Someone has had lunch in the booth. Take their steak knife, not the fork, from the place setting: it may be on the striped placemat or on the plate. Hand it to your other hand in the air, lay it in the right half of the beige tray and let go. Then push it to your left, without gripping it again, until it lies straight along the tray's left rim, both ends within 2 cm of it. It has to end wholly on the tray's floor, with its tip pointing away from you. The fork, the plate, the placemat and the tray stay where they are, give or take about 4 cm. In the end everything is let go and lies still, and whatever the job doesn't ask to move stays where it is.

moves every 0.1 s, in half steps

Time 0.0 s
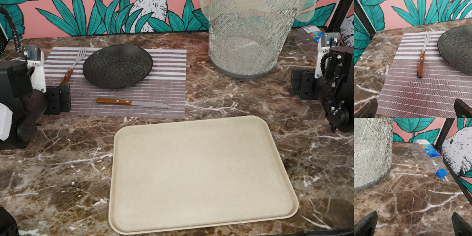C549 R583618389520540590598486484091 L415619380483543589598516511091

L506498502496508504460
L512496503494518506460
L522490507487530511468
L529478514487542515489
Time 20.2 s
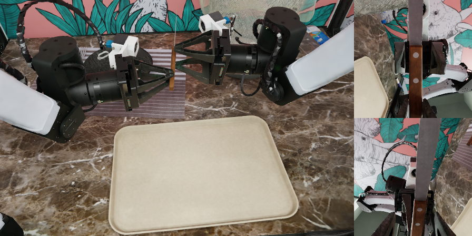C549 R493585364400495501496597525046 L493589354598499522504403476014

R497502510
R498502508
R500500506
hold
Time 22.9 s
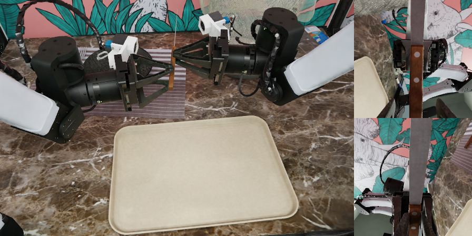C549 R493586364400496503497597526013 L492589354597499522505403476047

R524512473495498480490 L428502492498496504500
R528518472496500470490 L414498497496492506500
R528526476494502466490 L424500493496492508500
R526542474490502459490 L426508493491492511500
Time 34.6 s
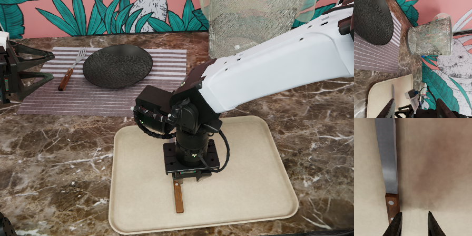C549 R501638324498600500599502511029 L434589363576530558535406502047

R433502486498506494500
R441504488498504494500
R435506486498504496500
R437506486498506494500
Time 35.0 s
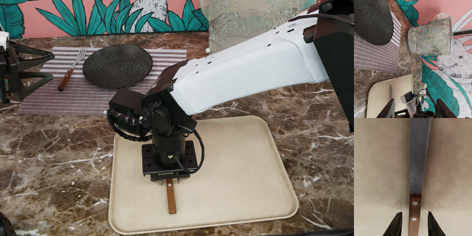C549 R490637324498600500599502511029 L434589363576530558535406502047

R445504489498506494500
R445506487498504494500
R457506485498504492500
R457508485498504492500
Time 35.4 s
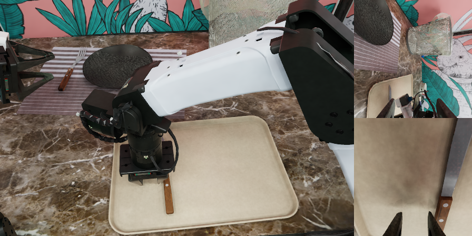C549 R480637323497600500599503511029 L434589363576530558535406502047

R463508486498504492500
R473508486498504492500
R479508489498504492500
R483508489498504492500
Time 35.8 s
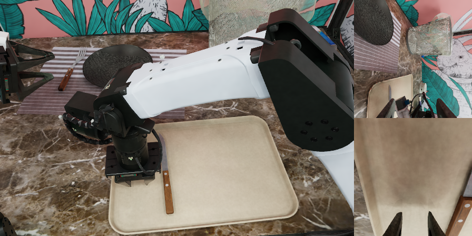C549 R474637322498600500599502510029 L433589363576530558535406502047

R485508489498502494500
R485510489498502494500
R485510489498502494500
R483510489498502494500
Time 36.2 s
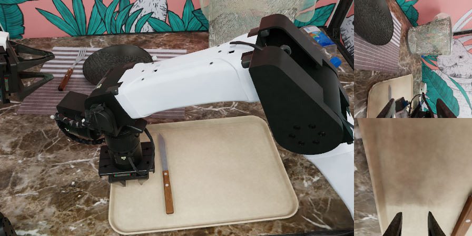C549 R471637322498600500599502510029 L433589363576530558535406502047

R489510487498502494500
R497510488498502494500
R501510488498502494500
R501510490498502494500
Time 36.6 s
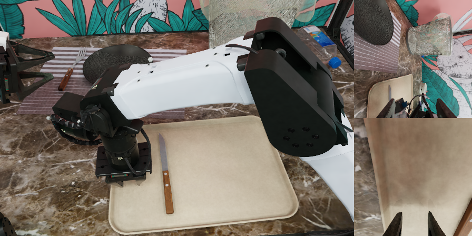C549 R471637322499600499599502511029 L433589363576530558535406502047

R499510490
R499510490
R498510492
R500506494
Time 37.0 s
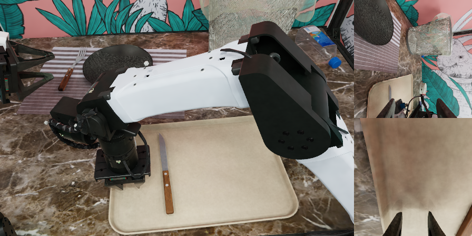C549 R470638321501600499599500510029 L433589363576530558535406502047

hold
hold
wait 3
R514486503
R528472504
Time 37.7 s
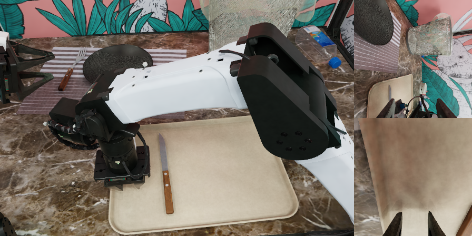C549 R471638321502600499600499510029 L433589363576530558535406502047

R556462505
R578448507
R583438513504500508500
R577440521505500514500
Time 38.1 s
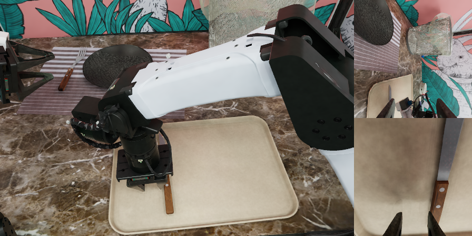C549 R484635320506600497600495508029 L433589363576530558535406502047

R575460521505498512500
R569478518505498510500
R549488515505496510500
R533500514505496510500
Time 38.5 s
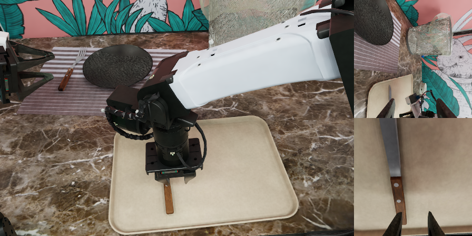C549 R496633321505600497600495507029 L433589363576530558535406502047

R519506513505494510500
R517510513505496510500
R515508513505496510500
R511502513505496510500
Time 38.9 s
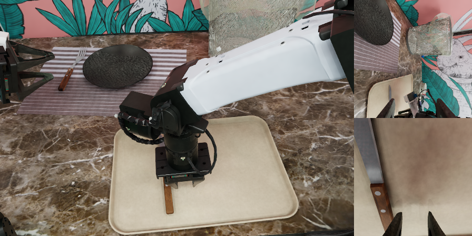C549 R500637321505600497600495508029 L433589363576530558535406502047

R503498512505496510500
R499500512505498510500
R499502510503498510500
R502504508504498508500
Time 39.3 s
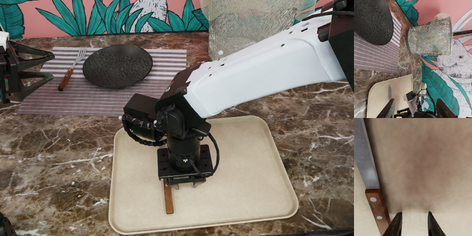C549 R500639322503600498600497508029 L433589363576530558535406502047

R500502508504498508500
R500500508504498506500
R500496506504498506500
R502496506504498506500
R502496506504498506500
R502496506504498506500
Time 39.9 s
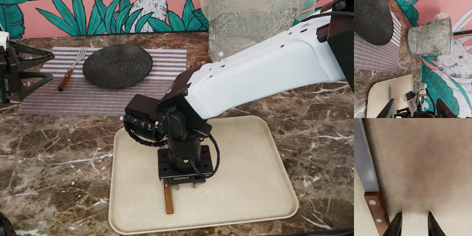C549 R500639322502600498600498508029 L433589363576530558535406502047

R502496506504498506500
R502496506
R502496506
R500496504
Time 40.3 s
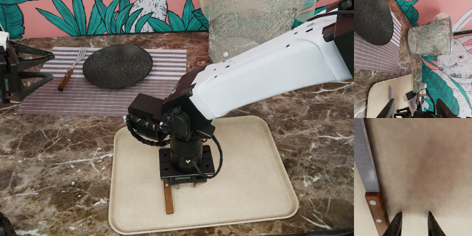C549 R500639323500600499600500509029 L433589363576530558535406502047

R500496502
R500496500
R500496500
R500496500
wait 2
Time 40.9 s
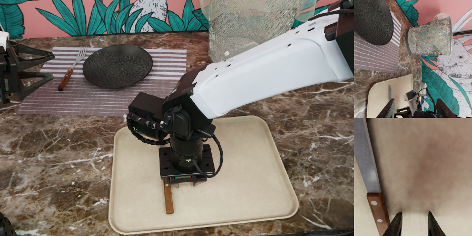C549 R500639323500600500600500509029 L433589363576530558535406502047

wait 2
R488498499
R476498501
R452498499
R432504498
R429516490496500494500
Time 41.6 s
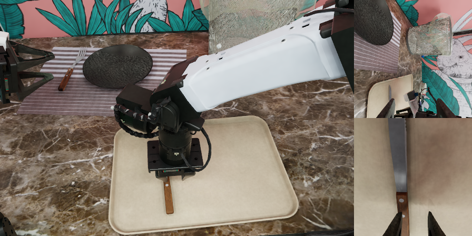C549 R492636325496600501599504509030 L433589363576530558535406502047

R433522482495500492500
R437522482495502490500
R441518482495504492500
R461520484496504492500
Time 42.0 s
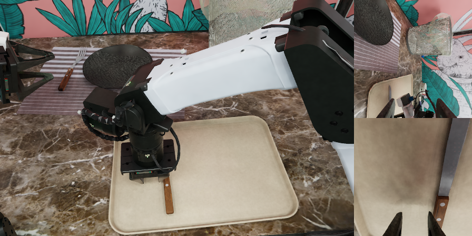C549 R480636324496600501599504511030 L433589363576530558535406502047

R469522484495504492500
R473522484495504490500
R467522486496504492500
R471524484496502492500
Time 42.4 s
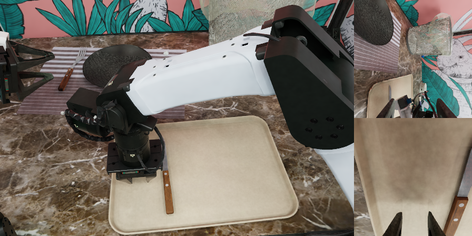C549 R475636323497600501599503510030 L433589363576530558535406502047

R479526483496502492500
R483526485496502492500
R483526487496504492500
R483524487496502494500
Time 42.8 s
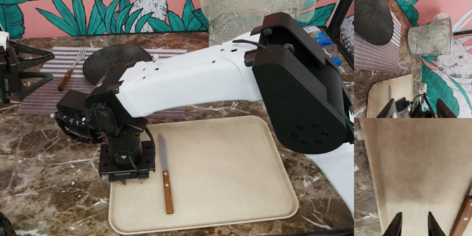C549 R471636323498600501599502510030 L433589363576530558535406502047

R483524487496502494500
R487526487496502494500
R491526487496502494500
R495528488496502494500
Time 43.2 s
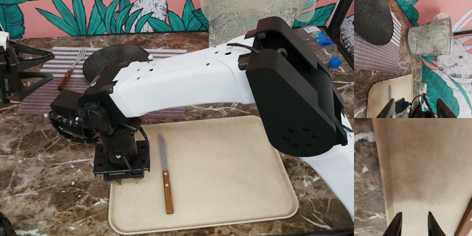C549 R470635323498600501599502510030 L433589363576530558535406502047

R499528486496502494500
R497526488496502494500
R497526488496502494500
R497526488496502494500
